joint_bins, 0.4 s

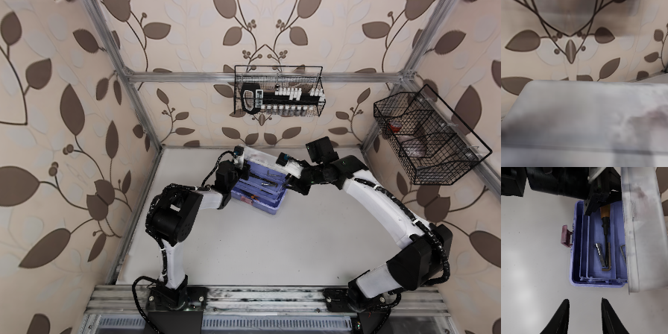R joints 27 88 85 -51 -20 -35, 327 -76 253, 35 56 -75, 90 -42 10, 30. L joints -25 113 59 46 1 0, 502 73 177, 89 -43 -15, -43 -90 0, 0. Camera -127 45 885, 64 1 -77, 1 -100 -1

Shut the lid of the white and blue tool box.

128 128 129 126 127 128 82 129 109 88 146 129 129 0
